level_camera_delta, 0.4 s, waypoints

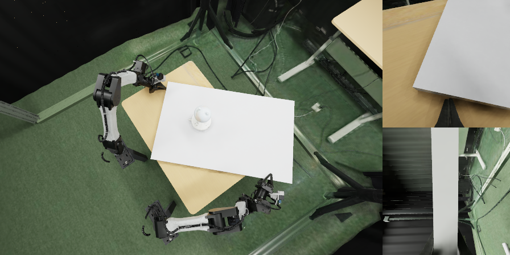R 439 1041 -7, 51 3 86, -2 100 -3, 20. L -173 1038 533, 82 57 -4, 2 -10 -99, 0. Camera 1051, 0 97 25, 100 0 0

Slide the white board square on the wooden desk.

R428498476500475502490 L534492512507508495500
